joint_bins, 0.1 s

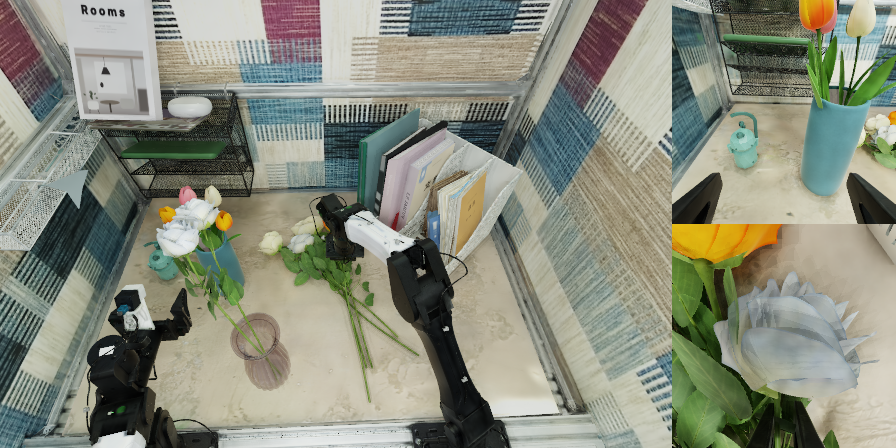R joints 28 136 114 -54 9 30, 465 -85 29, 26 -4 -97, -6 -100 3, 16. L joints 11 20 7 8 11 1, 265 324 197, 100 1 -10, 1 -100 0, 92. Camera -109 -34 886, 63 -3 -78, -4 -100 0

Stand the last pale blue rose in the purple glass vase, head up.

128 127 127 128 128 127 41 128 128 128 128 128 128 255
